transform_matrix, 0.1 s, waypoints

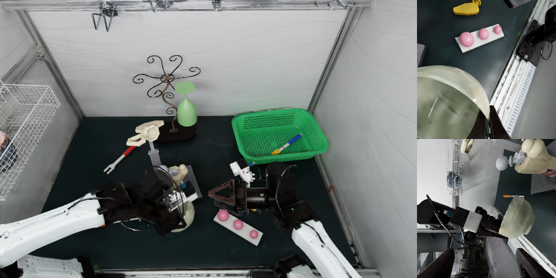R 174 -88 254, 12 97 -20, 15 -22 -96, 76. L 131 11 177, 1 -59 -81, -82 -47 34, 5. Camera -140 -65 878, 65 0 -76, -1 -100 0
right matrix: 0.981 0.154 0.121 0.174 -0.086 -0.219 0.972 -0.088 0.177 -0.963 -0.202 0.254; gripper: 0.076
left matrix: 0.578 -0.816 0.007 0.131 -0.656 -0.470 -0.591 0.011 0.485 0.337 -0.807 0.177; gripper: 0.005

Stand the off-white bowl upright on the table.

right matrix: 0.980 0.158 0.119 0.174 -0.083 -0.218 0.972 -0.088 0.180 -0.963 -0.201 0.254; gripper: 0.075
left matrix: 0.459 -0.885 0.076 0.119 -0.840 -0.460 -0.288 0.027 0.290 0.068 -0.955 0.136; gripper: 0.000
